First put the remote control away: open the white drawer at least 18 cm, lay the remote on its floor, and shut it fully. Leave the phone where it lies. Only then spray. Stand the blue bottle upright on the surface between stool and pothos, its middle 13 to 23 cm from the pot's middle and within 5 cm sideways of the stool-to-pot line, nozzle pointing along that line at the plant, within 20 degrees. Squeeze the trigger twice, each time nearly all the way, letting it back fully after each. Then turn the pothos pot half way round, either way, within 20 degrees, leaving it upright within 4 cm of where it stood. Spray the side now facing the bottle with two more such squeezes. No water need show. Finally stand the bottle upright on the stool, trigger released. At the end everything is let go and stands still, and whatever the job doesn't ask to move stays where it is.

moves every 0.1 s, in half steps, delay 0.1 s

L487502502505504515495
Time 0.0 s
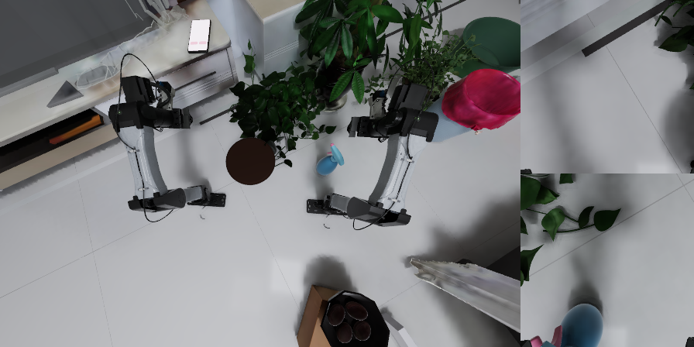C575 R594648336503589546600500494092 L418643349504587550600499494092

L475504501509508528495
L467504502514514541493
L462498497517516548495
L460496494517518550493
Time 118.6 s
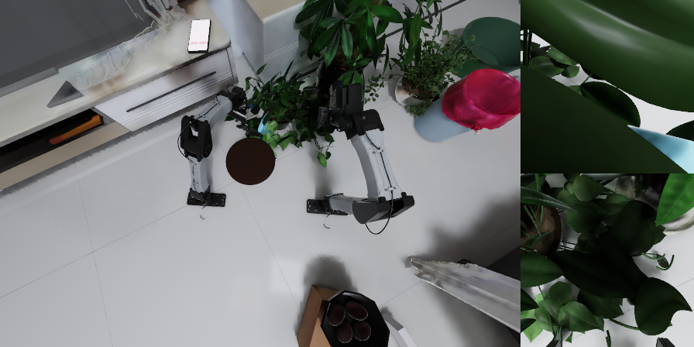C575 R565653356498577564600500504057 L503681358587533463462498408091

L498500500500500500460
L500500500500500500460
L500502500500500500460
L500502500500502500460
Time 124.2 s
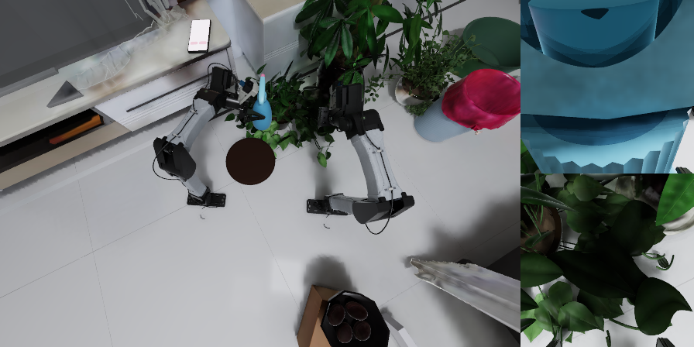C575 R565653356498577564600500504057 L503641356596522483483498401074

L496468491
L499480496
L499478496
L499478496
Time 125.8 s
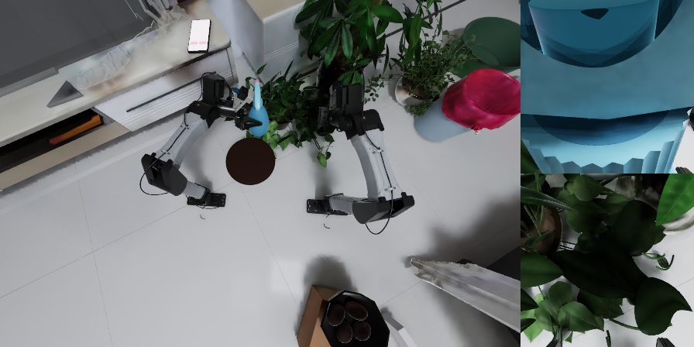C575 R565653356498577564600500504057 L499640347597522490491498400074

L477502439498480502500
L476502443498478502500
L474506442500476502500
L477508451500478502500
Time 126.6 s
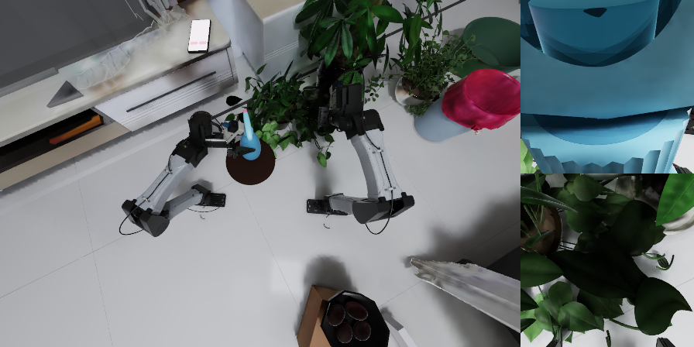C575 R565653356498577564600500504057 L491646323597524506507498400074

L488530488500490500500
L494528499500492500500
L497532506498494502500
L500540508495494503500
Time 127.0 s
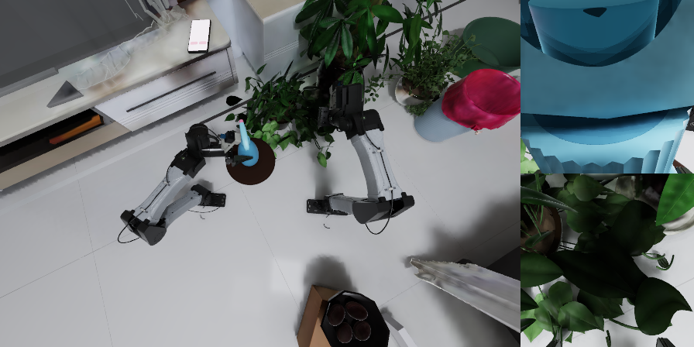C575 R565653356498577564600500504057 L489649318597521509509501400074

L502540511493494505500
L502538513489494506500
L502536513488494508518
L502536513488494508518
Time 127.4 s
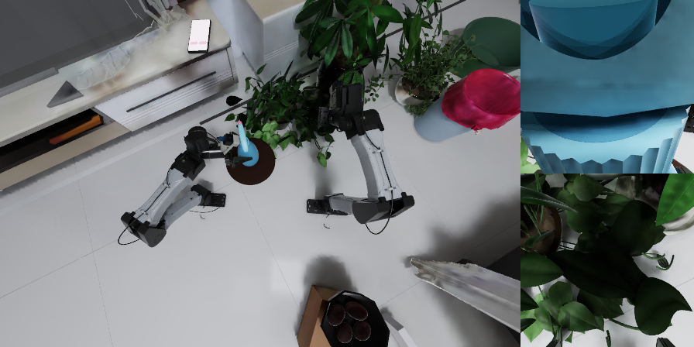C575 R565653356498577564600500504057 L488649317598519510509504401077

L502532513490494508511
L502526513493494507500
L502524513493494507500
L501524515493494507500
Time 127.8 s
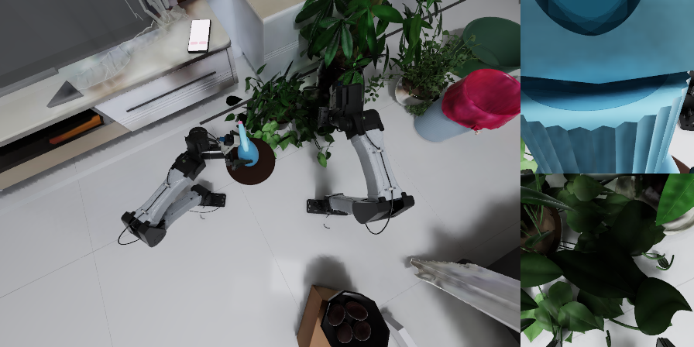C575 R565653356498577564600500504057 L488650317598520510509502400091

L483518513493494507500
L464514509493494507500
L449502509495494505500
L444482504504498503500
L447466502509502508500
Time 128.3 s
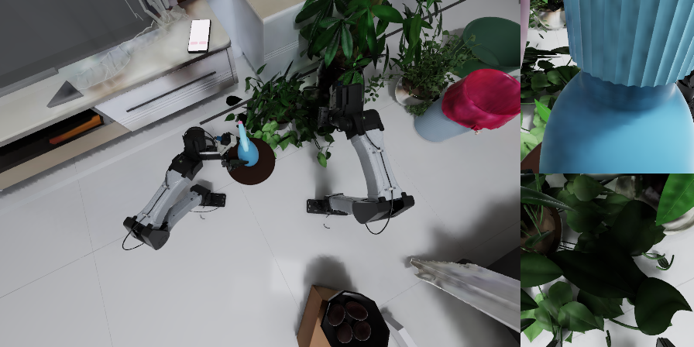C575 R565653356498577564600500504057 L482654317596525510513493401091

L455456501515504509500
L462454505520506510500
L478470510521504506500
L469472514517504516500
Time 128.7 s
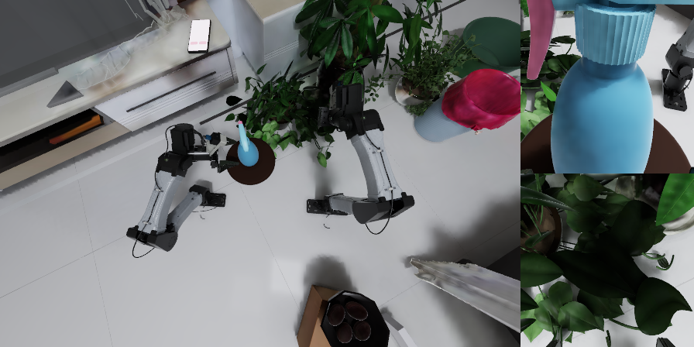C575 R565653356498577564600500504057 L474649315595530510513492401091

L453468509511502529500
L466466520520504522500
L482478529532506512500
L490498520523504508500
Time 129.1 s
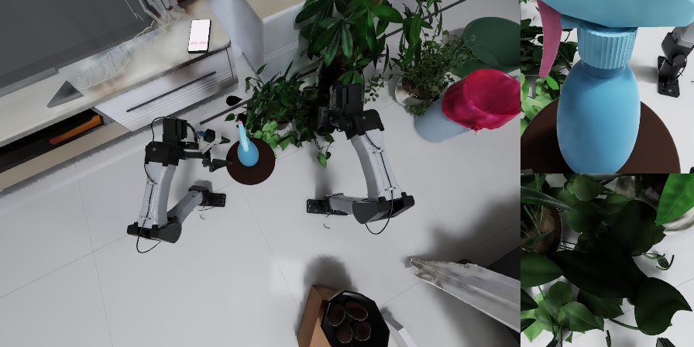C575 R565653356498577564600500504057 L469645313592539508512492401091

L493502517511500506500
L493500517505498505500
L493500517503496505500
L495500517503496505500
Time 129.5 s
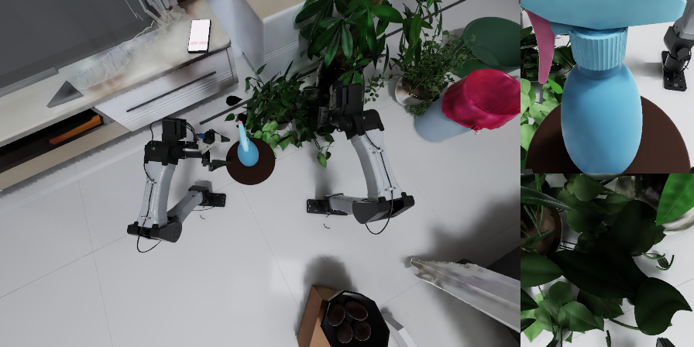C575 R565653356498577564600500504057 L469645314592539508510498400091

L495500517501496504500
L495500517501496504500
L495500517501496504500
L495500517501496506500
L495500517501496504500
L495500517501496504500
L495500515501496504500
L495500515501496504500
L495500515501496504500
L495500515501496504500
L495500517501496504500
L495500515
L496502511
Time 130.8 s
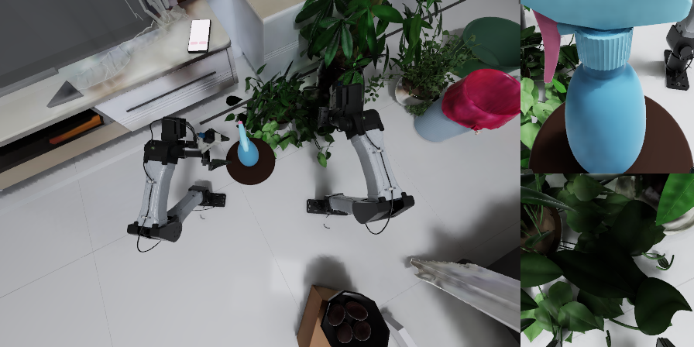C575 R565653356498577564600500504057 L469644315591540509511499401091

L497500507
L497500507
L497500507
L497500507
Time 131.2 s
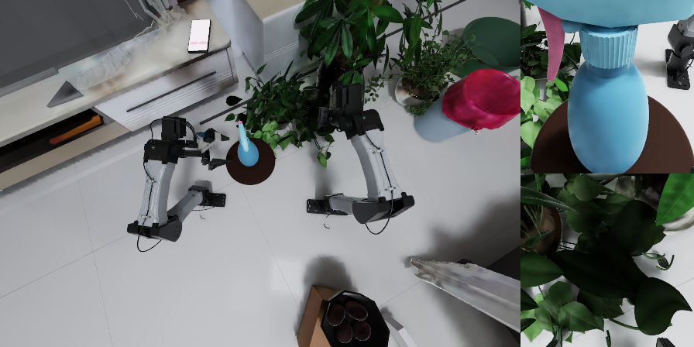C575 R565653356498577564600500504057 L469645315591540509511498401091

L497500507
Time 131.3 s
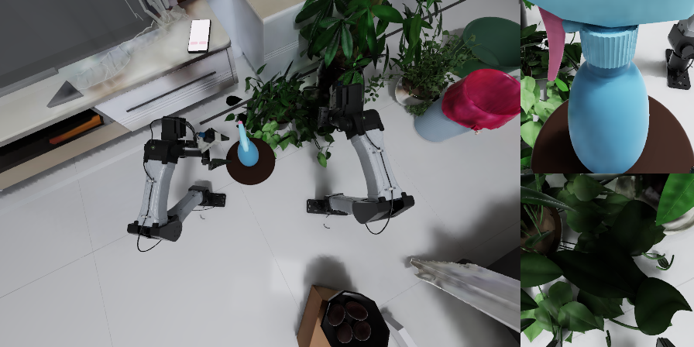C575 R565653356498577564600500504057 L469645315591540509511499401091

done
